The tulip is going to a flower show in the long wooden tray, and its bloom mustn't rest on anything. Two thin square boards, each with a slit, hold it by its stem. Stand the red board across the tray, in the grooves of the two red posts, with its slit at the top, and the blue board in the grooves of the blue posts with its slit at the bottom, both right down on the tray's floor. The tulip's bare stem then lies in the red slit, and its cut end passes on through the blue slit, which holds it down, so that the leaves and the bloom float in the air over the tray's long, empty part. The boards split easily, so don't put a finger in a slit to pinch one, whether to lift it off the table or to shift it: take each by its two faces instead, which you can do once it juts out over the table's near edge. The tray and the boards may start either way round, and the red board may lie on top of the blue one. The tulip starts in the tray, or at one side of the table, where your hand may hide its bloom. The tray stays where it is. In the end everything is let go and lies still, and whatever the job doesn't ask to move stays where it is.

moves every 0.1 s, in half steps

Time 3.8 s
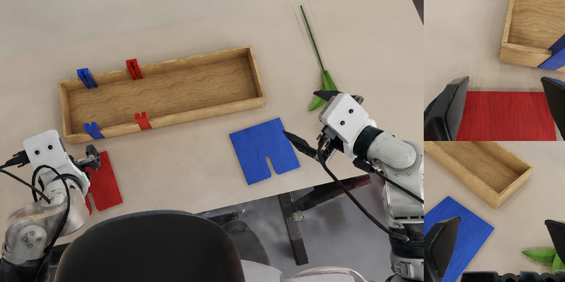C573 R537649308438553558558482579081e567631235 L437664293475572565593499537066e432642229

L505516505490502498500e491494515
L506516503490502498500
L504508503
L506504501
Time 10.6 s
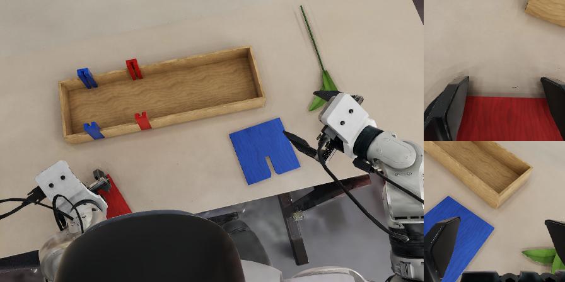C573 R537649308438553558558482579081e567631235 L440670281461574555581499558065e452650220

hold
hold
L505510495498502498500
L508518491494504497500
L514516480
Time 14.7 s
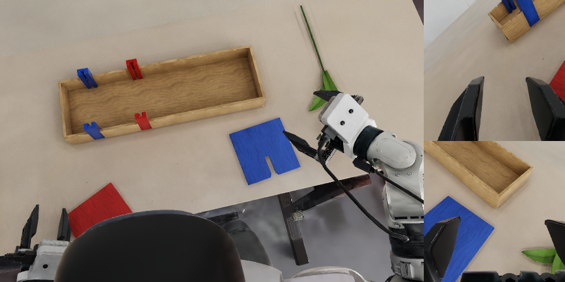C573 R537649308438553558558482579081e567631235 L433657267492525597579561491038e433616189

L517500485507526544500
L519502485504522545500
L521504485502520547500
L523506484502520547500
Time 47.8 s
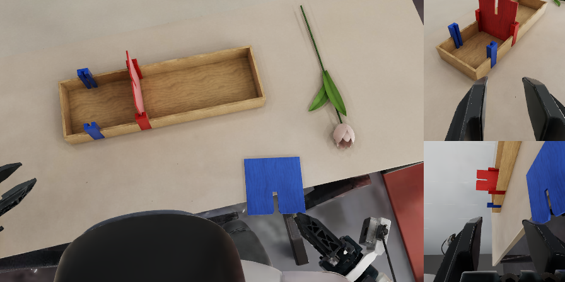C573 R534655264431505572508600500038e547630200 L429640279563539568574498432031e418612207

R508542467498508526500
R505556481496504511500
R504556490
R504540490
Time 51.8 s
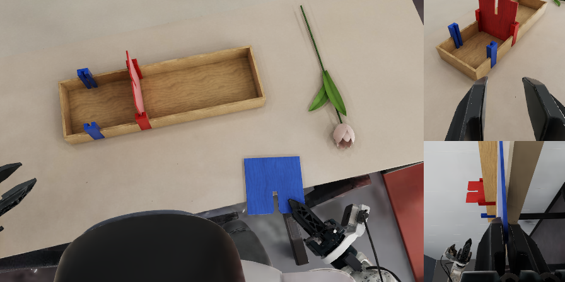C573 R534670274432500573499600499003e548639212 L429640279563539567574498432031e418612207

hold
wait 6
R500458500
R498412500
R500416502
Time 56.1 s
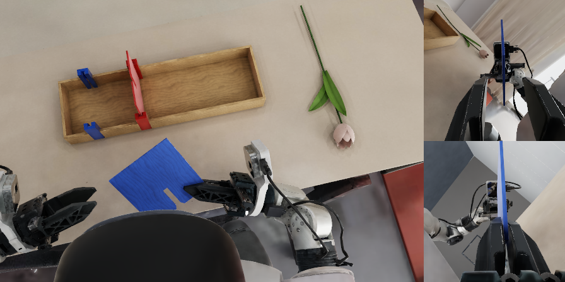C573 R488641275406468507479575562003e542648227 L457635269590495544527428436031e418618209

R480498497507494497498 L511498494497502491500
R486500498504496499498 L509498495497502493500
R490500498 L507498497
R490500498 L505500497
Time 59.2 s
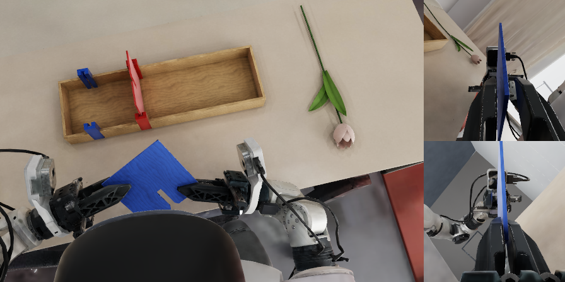C573 R486641274405468503477574564003e541648229 L470633274590491542522425437011e419624214

L500500500500500502483
L500500500500500500494
hold
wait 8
R500500500500500500518
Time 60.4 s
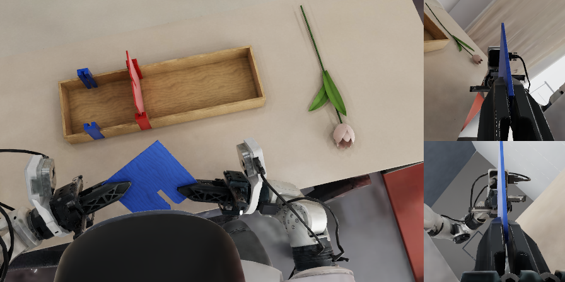C573 R486641274405468503477574564004e541648229 L470634274590491542522425437003e419624214

R500500500500500500518
R500500500500500500513
hold
hold
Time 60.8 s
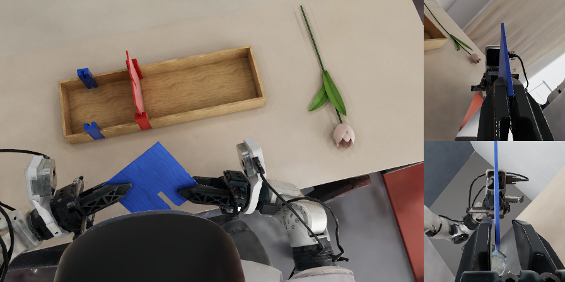C573 R486641274405469503478574564019e541648229 L470633274591491541521425437003e419624214

hold
hold
R500500498500498500517
R500500500500498500517
R500500500500500500510
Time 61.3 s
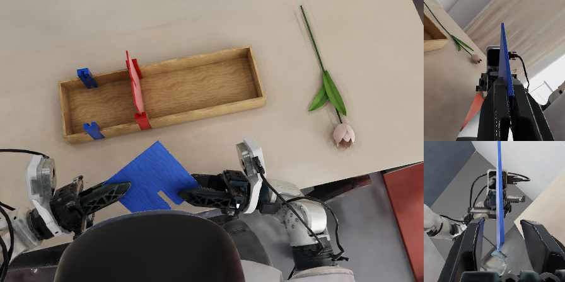C573 R486641274405468503477573564035e541649229 L470633274590491542522425437003e419624214

hold
hold
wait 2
R520508499
R541516499
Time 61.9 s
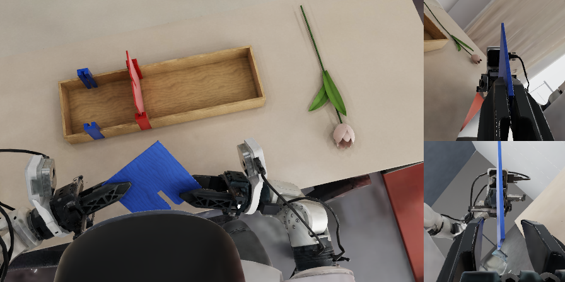C573 R487642274405468502477574563035e542648229 L470633274590491542522425437003e419624213

R559522500 L492496511500488510498
R564520503 L482492521501476520498
R546508514512506492506 L477484529503468529498
R526498527523512482506 L476480532505466531498
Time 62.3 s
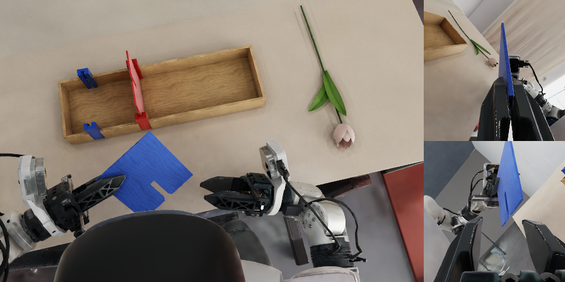C573 R496644274404470502479573565039e547646229 L467633277584503554540429442003e418621211

R512490535533514475509 L476480534505464529498
R510490538535516472507 L474480534505464529498
R509490540535516472509e523490520 L474482534505464531498
R509490540535516472506e523490520 L474482532505466531498
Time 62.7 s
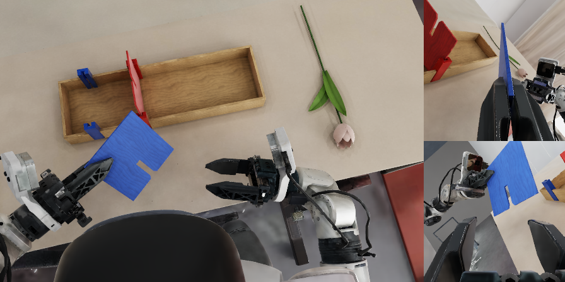C573 R497643280401485505495561579050e550646232 L463631283568516571564439452003e418617208

R509488540535516472509 L474484532503464531498
R507484540535516475507 L472484532503464531498
R511488540537518472510 L473486530503464531498
R511488542537518472507 L473486530503464531498
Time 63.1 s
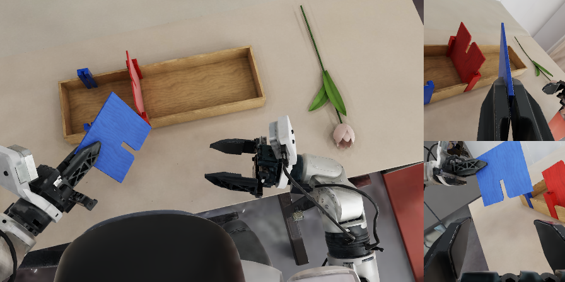C573 R498641286401498511509544589062e552644235 L458628288548526584582454467003e417615210

R513486543538516470509 L473486530501464529498
R513486543536516470506 L471488529501464529498
R513486543535518472509 L471494527499462528498
R513486543535518472506 L469496529499462530498e486494556
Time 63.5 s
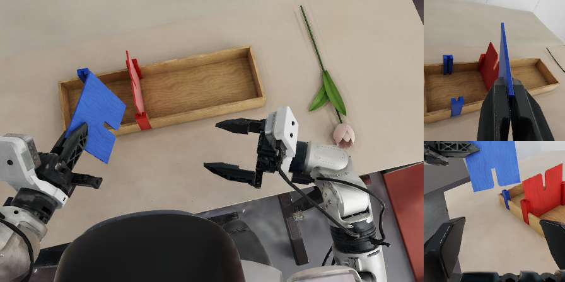C573 R499639292402511519521524595072e554643238 L454624294524529593594470485003e415613217

R513486543537518472509 L468500531497462530498e499542577
R515486543538518470507 L471510529495462530498e504540586
R513490533526512480500 L474524536491464531498
R511492520514508488500 L471530540491466531498
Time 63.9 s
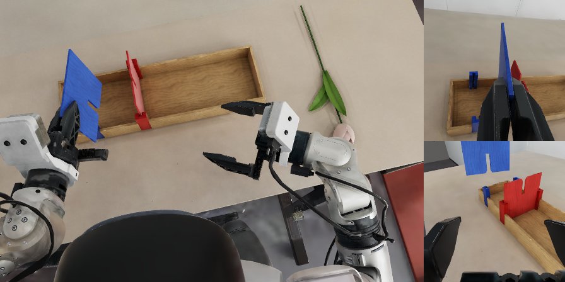C573 R500637297406519528529505596080e556642241 L451622301500529596599485504003e415619232

R508496512507504497500 L471528538492472523498
R509496510505504497500 L475534530493480517498
R509496510505504497500 L479528527496486513498
R509498510505504497500 L483520526500490510498
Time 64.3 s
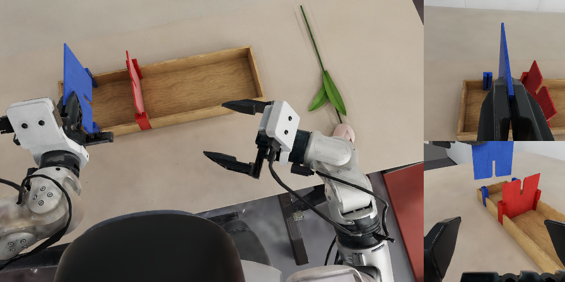C573 R500637298406520529530503595080e556642241 L449627307488533594599494515003e418622240

R507498509 L486512522502492511498
R503498507 L489508518503494509498
R502498502 L491506519503494507498
L491504519503494507498
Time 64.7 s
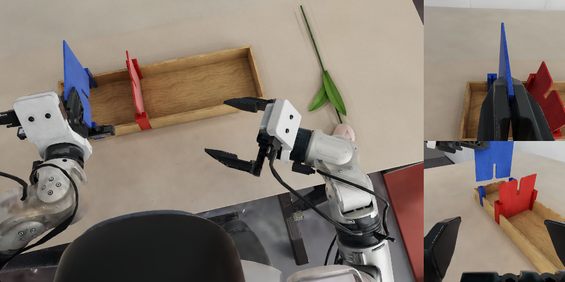C573 R501636298407520530531502595080e556642241 L447630309484533593598497518003e419624242

L491504519503494507498
L491502515503496507498
L494500509503496505498
L495496505
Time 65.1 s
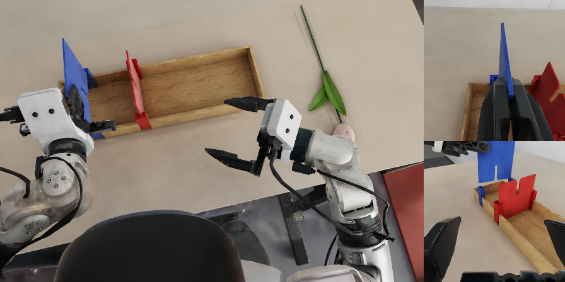C573 R501636299407520530531502595080e556642241 L447631311482533593598498519003e420625243

L497492506
L495492505
L495492503
L498496502
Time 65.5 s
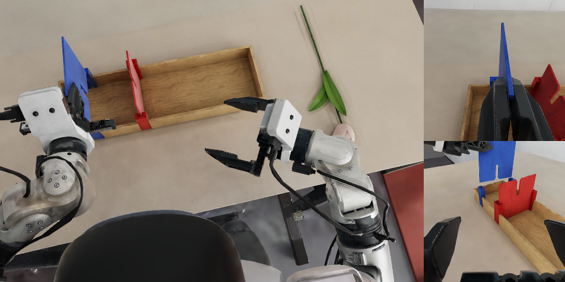C573 R501636298407520530531502595080e556642241 L447630311481532593598499520003e420625243

L498496502
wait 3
L498502502
L494506501502500500498
L494508501
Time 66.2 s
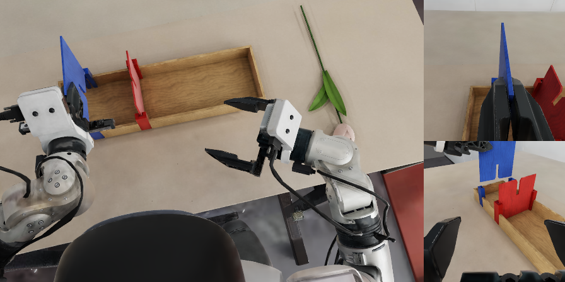C573 R501636298407520530531502595080e556642241 L446631312481531593598499520003e420625243

L496506501
L500504502
L500508500
L500508498
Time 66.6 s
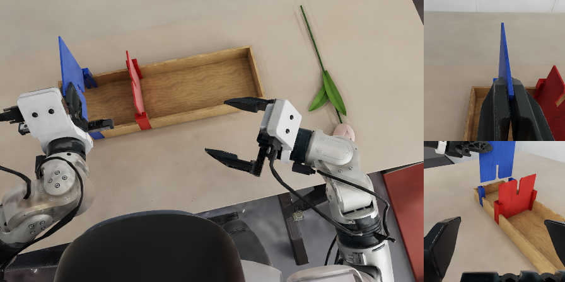C573 R501636298407520530531502595080e556642241 L445631312480530593598500521003e420626242

L502506498
L502504498
L502504498
hold
hold
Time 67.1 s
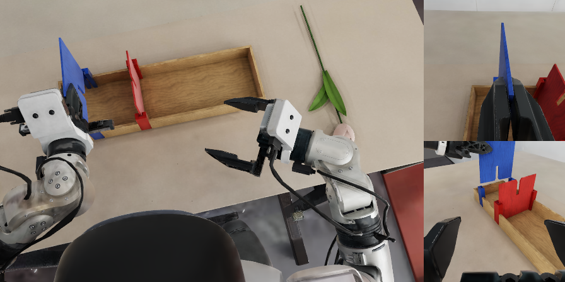C573 R501636298407520530531502595080e556642241 L445632312480530593598499521003e420626242

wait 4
L502504500
L502508502502500500498
L500510502
L497510504
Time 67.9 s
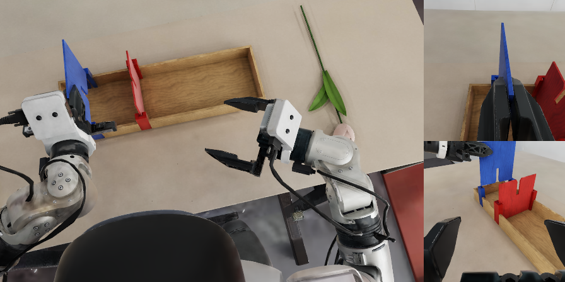C573 R501636298407520530531502595080e556642241 L446633312481530594598499520003e421627242

L497508506
L497508506
L498514502502500502498
L498518498
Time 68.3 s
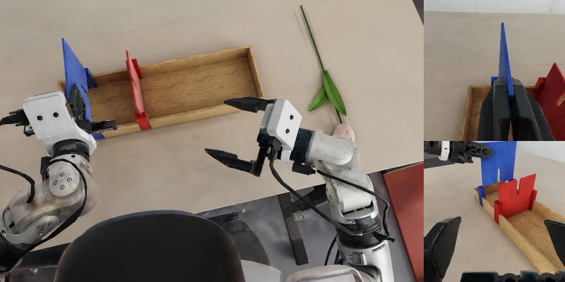C573 R501636298407520530531502595080e556642241 L446634312481527594598498520003e421628241

L499516496
L499520496500500502498
L499526494500500502498
L500500500500500500498
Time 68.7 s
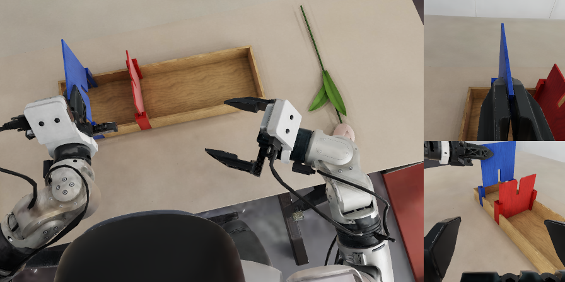C573 R501636298407520530531502595080e556642241 L446634312480524595598498521003e421630239

L500500500500500500498
hold
L498502498
L500504498
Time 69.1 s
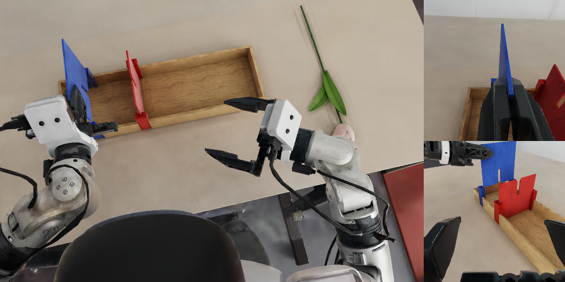C573 R501636298407520530531502595080e556642241 L446634312481524595598497521003e421630239

L498504498
L498496500
L500488500
L496486497494500501498
L494484497489500504498
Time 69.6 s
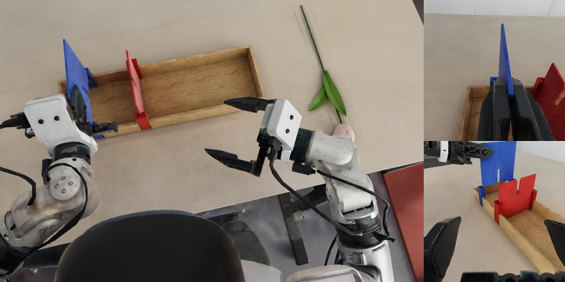C573 R501636298407520530531502595080e556642241 L446634312481527595598499520003e421629240

L492486499491500503498
L496492499
L496496499
L498494502
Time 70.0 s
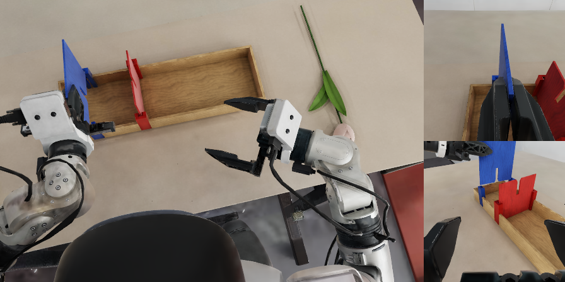C573 R501636298407520530531502595080e556642241 L446633312482530594598500519003e420627241

L496494501
L496494501
L498494502
L498496502
L500496502
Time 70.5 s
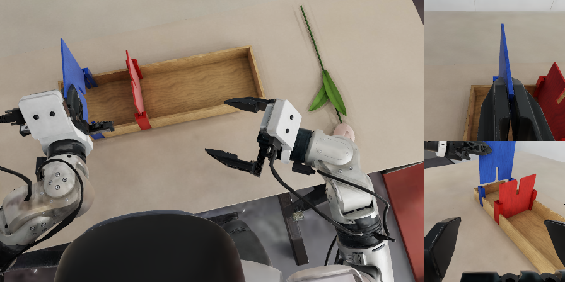C573 R501636298407520530531502595080e556642241 L445632312481529594598500519003e420626241

hold
hold
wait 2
L500506498
L500512498
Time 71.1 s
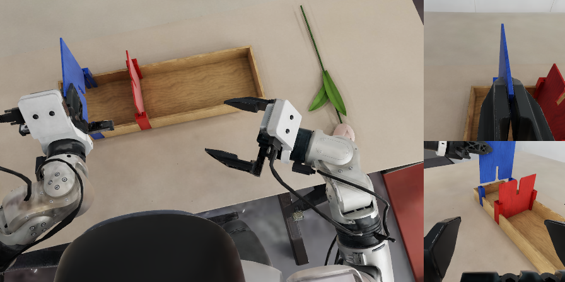C573 R501636298407520530531502595080e556642241 L445632312481529594598500520003e420626241

L500514498
L500514500
L502514500
L502514502
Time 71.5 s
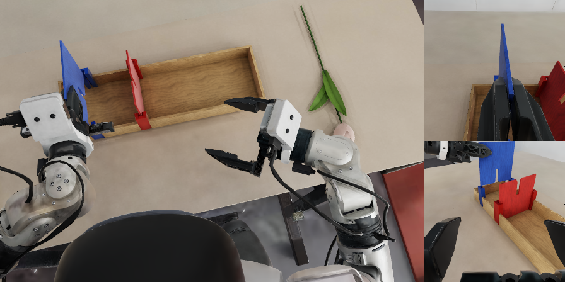C573 R501636298407520530531502595080e556642241 L445634312481529594598500520003e420628240

L501514504
L500516500502500500498
L501518496
L503514496504500501498
